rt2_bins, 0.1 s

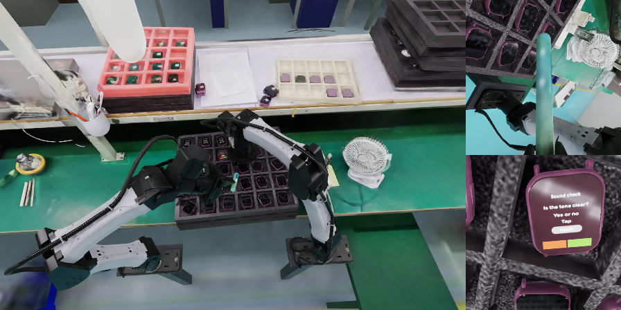R 314 -36 118, -1 0 -100, 32 -95 0, 46. L 156 10 278, 25 -72 -65, 54 -45 71, 11. Camera -155 7 934, 53 -1 -85, -5 -100 -2

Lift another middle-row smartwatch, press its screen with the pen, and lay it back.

0 128 128 127 128 129 126 130 128 128 128 128 128 128 255
